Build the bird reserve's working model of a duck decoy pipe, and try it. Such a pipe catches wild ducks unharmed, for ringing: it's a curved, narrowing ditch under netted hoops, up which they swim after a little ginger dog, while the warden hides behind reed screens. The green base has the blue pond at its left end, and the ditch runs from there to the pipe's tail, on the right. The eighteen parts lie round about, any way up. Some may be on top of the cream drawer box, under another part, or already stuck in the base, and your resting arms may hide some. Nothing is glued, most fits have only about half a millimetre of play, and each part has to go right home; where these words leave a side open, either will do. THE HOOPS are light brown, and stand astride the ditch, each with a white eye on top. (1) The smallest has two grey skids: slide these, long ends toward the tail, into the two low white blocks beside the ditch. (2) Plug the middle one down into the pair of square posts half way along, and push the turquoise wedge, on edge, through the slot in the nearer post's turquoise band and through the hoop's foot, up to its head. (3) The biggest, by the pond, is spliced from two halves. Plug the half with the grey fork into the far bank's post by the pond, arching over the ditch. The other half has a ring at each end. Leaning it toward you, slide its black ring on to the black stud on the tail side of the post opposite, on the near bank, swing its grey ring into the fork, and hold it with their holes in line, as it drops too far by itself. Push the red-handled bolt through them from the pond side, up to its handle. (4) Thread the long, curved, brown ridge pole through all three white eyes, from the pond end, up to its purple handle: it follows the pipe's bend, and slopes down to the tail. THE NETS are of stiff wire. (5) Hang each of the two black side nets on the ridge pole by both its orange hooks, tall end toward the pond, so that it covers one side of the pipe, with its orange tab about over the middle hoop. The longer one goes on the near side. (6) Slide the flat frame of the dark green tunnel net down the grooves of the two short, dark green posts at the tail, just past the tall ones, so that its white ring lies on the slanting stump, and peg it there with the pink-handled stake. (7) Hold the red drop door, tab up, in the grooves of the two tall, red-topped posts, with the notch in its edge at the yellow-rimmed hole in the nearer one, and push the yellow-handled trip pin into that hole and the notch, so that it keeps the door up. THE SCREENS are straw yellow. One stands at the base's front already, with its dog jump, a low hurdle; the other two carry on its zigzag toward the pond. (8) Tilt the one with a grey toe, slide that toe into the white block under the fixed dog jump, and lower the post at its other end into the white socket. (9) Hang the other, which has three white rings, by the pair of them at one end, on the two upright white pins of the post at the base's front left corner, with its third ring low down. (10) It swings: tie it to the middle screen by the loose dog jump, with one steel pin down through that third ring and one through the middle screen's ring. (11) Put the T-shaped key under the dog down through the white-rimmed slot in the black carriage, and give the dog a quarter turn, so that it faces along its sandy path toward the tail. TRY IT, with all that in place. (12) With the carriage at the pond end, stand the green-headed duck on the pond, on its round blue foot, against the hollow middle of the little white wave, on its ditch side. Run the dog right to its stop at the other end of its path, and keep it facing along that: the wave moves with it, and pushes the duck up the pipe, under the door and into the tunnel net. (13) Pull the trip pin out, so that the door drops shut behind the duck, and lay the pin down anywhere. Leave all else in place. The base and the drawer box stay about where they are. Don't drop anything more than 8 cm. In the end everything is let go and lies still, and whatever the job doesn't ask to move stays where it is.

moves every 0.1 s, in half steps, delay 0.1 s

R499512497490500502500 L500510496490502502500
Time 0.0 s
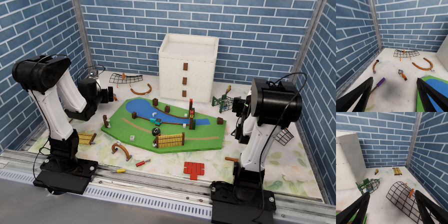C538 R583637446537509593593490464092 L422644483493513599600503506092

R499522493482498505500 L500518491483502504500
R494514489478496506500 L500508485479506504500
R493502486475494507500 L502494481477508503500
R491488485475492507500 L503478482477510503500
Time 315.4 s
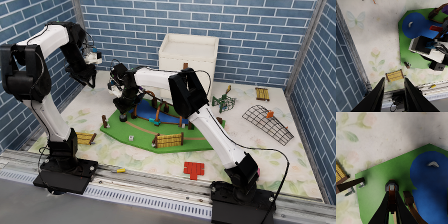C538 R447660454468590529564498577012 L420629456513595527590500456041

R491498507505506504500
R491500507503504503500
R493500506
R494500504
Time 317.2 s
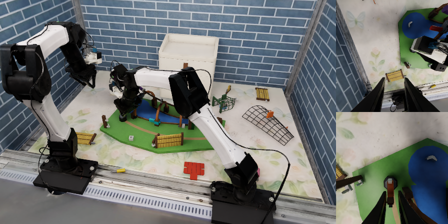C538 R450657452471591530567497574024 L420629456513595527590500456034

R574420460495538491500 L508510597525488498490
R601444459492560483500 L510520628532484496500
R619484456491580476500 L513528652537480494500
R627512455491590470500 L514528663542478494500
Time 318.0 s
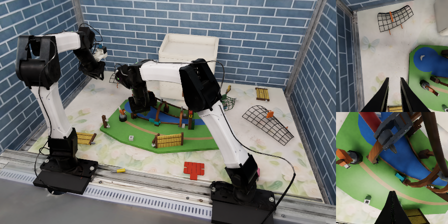C538 R476653441515594532596479517000 L423639493511584553596505472024

R597452492563580471500 L527522669555474483500
R580476506577570474500 L531520666559474480500
R581526520569554476500 L535520657560474476500
R579558534563544480500 L536518649561476474500
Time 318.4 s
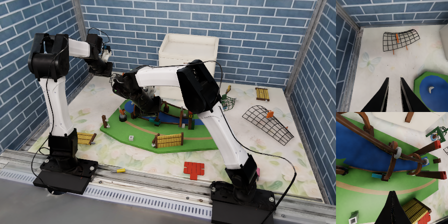C538 R486653440540579547592467477000 L427647514511570570599501483024

R582570533547530481500 L535514635561476470500
R582570527536520483500 L535510624562476468500
R577550523522514484500 L533520606554480471500
R568530519514510487500 L533532590546484474500
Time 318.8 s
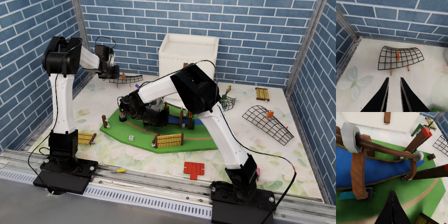C538 R496665441550569553586465463000 L431654529511555583599493492024

R541506516513506490500 L526528575534488482500
R526496509508502491500 L522516566527492488500
R519488506508500491500 L516482555526494491500
R518488503507500490500 L511460544525496493500
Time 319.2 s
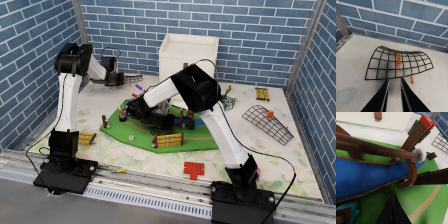C538 R501668443553566553585466458000 L434665537511548587599486496024

R519488502505500489500 L511458531521496496500
R520486500503500488500 L509470524516496498500
R518488499502500490500 L508474521514496497500
R516492498500500491500 L509476519514498497500
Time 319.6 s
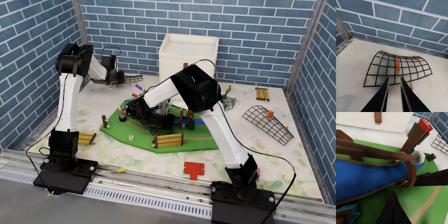C538 R502668444554564555584465458000 L434663540510544589599485496024

R512492498 L510480517512498498500
R506494501 L506492511507498499500
R503496499 L502502505
L498506499
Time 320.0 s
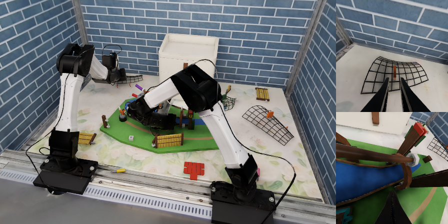C538 R503668444556562555583463458000 L435659542510538592599484496024

R497496501 L496506498
R497496501
R497496501
R497498501
R497498501
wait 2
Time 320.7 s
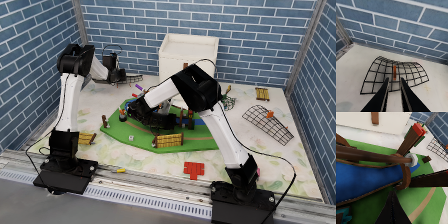C538 R504667443556562555583463458000 L435660542510538592599484496024

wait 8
R504502502
R509506504
R514508504
R516508503
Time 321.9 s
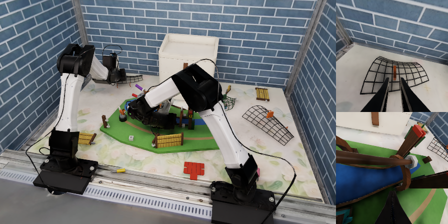C538 R504667444556562555583463458000 L435660542510538592599484496024

R517508501
R511506500
R509504500
R507504499
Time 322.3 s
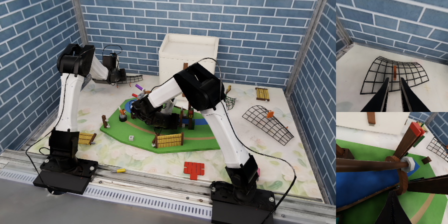C538 R507668445556562555583463458000 L435660542510538592599484496024

R511504496
R513504495
R510504498
R505504498
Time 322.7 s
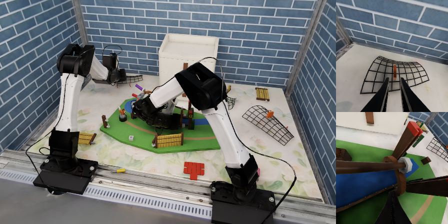C538 R508668444555563555583464458000 L435660542510538592599484497024

R503504499
R503506497
R503504497
R503506497
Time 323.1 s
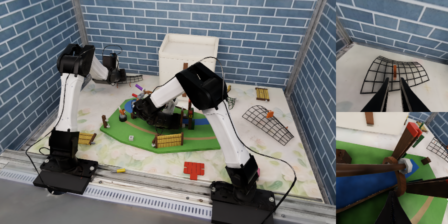C538 R508668444555563555583464458000 L435660542510538592599484497024

R503504497
R503504497
R503502497
R503502497
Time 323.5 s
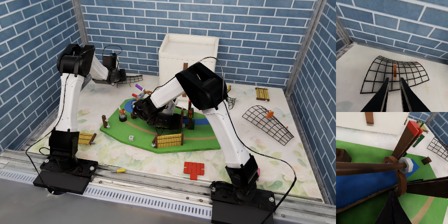C538 R508668444555563555583464458000 L435660542510539592599484497024

R503502497
R503502497
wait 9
R500500500
hold
hold
hold
L502506510
L503512519
L503516523
L503508523500498500500
L505496524
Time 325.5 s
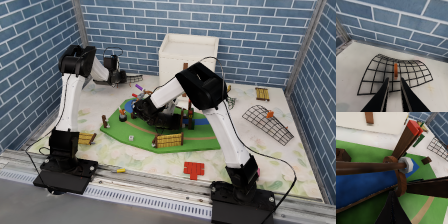C538 R508668444555563555583464458000 L435665543509541591599484497024

L506488527
L504488530507498499500
L503494528
L504500526
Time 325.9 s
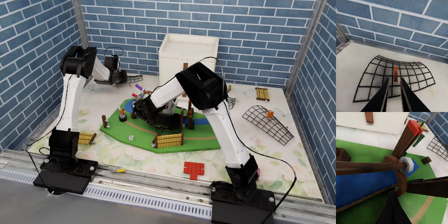C538 R508668444555563555583464458000 L436665545509540591599484497024

L503494523
L503486519
L501488513
L502488512
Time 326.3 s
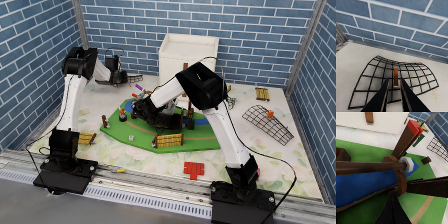C538 R508668444555563555583464458000 L436666547509540591599484497024

L502488512
L501488513
L502488512
L501494507
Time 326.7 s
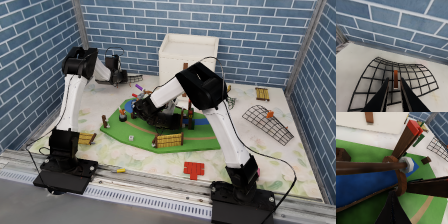C538 R508668444555563555583464458000 L436664548509539592599484497024

hold
hold
hold
L503500499500500500476
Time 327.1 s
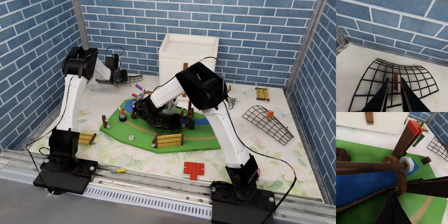C538 R508668444555563555583464458000 L436664548508539592599484498024

L503498499500500500476
L503498499500500500492
L500498500500500500494
L500498500500500500494
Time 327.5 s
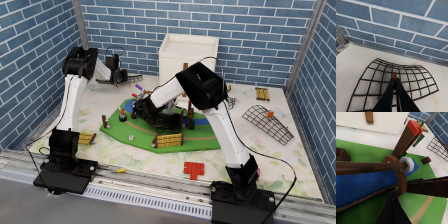C538 R508668444555563555583463458000 L436664548508539592599484498007

L500498500500500500494
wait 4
R491496492 L501490498497500501494
R481494483497504497500 L501482494495500502494
R460484481497504497522 L502454490490502502494
R442474477497502497522 L501428487488502502494
R438456473496502500516 L511384481488502502494
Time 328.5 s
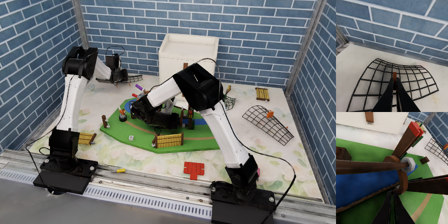C538 R506667444558562553581460457014 L436664548508542591599485499007

R447440472491506500500 L520344480494504499494
R483422488488514503500 L531314474499506497494
R514412502482520507500 L535306465502506496494
R550422506476524509500 L537322449498506495494
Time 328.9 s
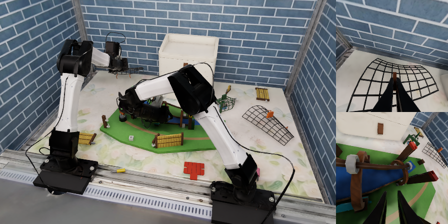C538 R497655445559562551580459456022 L440642546510546588599485497007

R571434513476528511500 L538344438493506495494
R586450513475530513500 L541362426489506495494
R584454512476528516500 L544368419486506496494
R584464512478526521500 L550370410486508496494
